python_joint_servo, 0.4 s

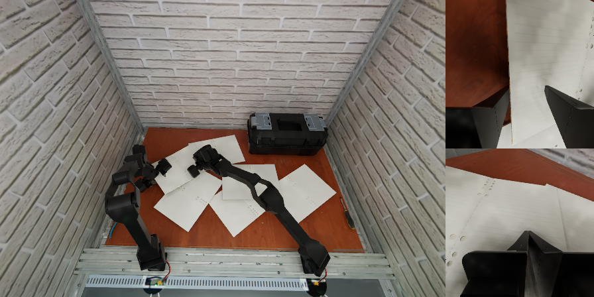R joints 46 154 126 -8 0 -3, 486 191 22, 56 57 -60, 74 -68 4, 0. L joints 17 106 68 -42 15 -25, 362 369 35, 24 -19 -95, 61 -73 31, 47. Camera -122 52 890, 63 0 -78, 1 -100 1
right.servo_j([0.798, 2.693, 2.198, -0.148, 0.000, -0.055])
right.gripper.move(0.000)
left.servo_j([0.298, 1.852, 1.188, -0.725, 0.262, -0.434])
left.gripper.move(0.047)

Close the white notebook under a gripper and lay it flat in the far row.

right.servo_j([0.799, 2.714, 2.246, -0.213, 0.000, -0.051])
left.servo_j([0.274, 1.768, 1.176, -0.710, 0.242, -0.482])
left.gripper.move(0.046)
